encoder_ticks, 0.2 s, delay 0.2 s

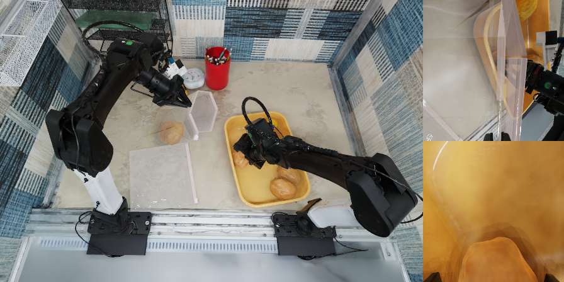R joints 37 81 38 -18 -1 69, 251 -111 52, 37 30 -88, -43 -78 -45, 74. L joints -16 106 104 -79 43 -10, 328 91 235, -8 -69 -72, -14 -71 69, 4. Camera -108 20 832, 46 -1 -89, 1 -100 2
2472,2967,2484,1842,2041,2832,74,1863,3254,3236,1153,2532,1936,4

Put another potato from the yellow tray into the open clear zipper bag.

2477,2973,2466,1854,2043,2829,61,1863,3254,3236,1153,2532,1936,0
